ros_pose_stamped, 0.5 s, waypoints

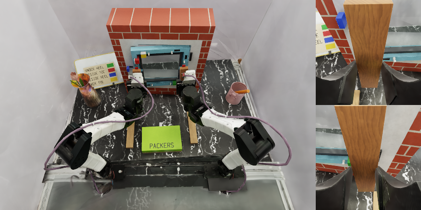R 407 -115 226, 99 5 -9, 6 -100 5, 39. L 398 126 230, 100 4 -8, 4 -100 -4, 39. Camera -179 -1 964, 52 3 -85, -1 -100 -4
right_pose: {position: {x: 0.4065, y: -0.1146, z: 0.2258}, orientation: {x: -0.737, y: -0.038, z: -0.674, w: 0.001}}
right_gripper: {position: 0.0385}
left_pose: {position: {x: 0.3979, y: 0.1256, z: 0.2301}, orientation: {x: -0.735, y: 0.002, z: -0.677, w: 0.028}}
left_gripper: {position: 0.0386}

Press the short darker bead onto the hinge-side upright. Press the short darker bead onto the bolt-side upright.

right_pose: {position: {x: 0.4330, y: -0.1165, z: 0.2616}, orientation: {x: -0.706, y: -0.012, z: -0.708, w: 0.013}}
right_gripper: {position: 0.0000}
left_pose: {position: {x: 0.4241, y: 0.1257, z: 0.2596}, orientation: {x: -0.707, y: -0.013, z: -0.707, w: 0.014}}
left_gripper: {position: 0.0000}
